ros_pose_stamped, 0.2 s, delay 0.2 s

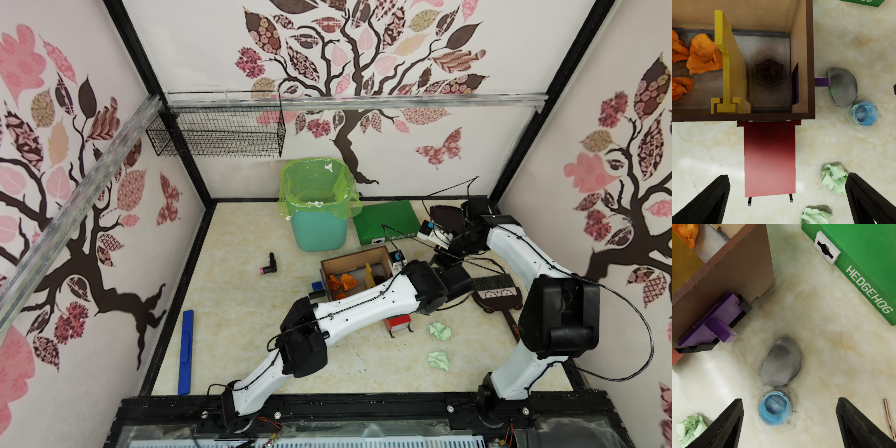R 374 -229 133, 25 42 -87, 86 -51 -1, 68. L 238 -110 158, 47 2 -88, 23 -97 10, 86. Camera -124 62 889, 64 0 -76, -2 -100 -1
right_pose: {position: {x: 0.3735, y: -0.2290, z: 0.1330}, orientation: {x: -0.841, y: -0.479, z: -0.218, w: 0.127}}
right_gripper: {position: 0.0684}
left_pose: {position: {x: 0.2379, y: -0.1097, z: 0.1581}, orientation: {x: 0.962, y: 0.125, z: 0.240, w: 0.020}}
left_gripper: {position: 0.0856}

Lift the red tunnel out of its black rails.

right_gripper: {position: 0.0677}
left_pose: {position: {x: 0.2228, y: -0.1052, z: 0.1334}, orientation: {x: 0.968, y: 0.125, z: 0.219, w: -0.017}}
left_gripper: {position: 0.0863}
